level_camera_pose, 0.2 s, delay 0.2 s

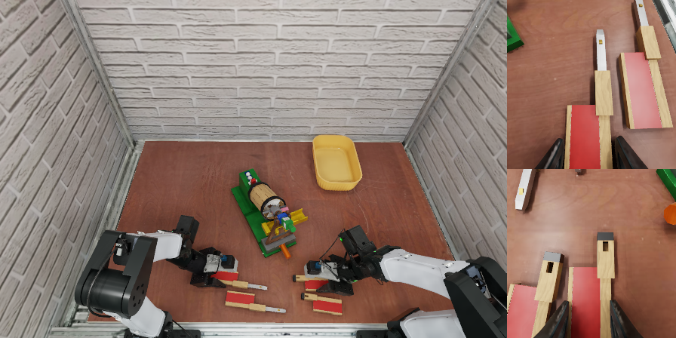R 200 885 291, -58 82 0, 1 0 100, 40. L -87 888 310, 66 74 -9, -14 0 -99, 46. Camera 901, 0 77 63, 100 0 0
R550721323442582500501500600040 L478722328566574491486500401046

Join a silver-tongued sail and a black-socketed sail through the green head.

R550721323442581500501501600034 L478722327566574491486500401032
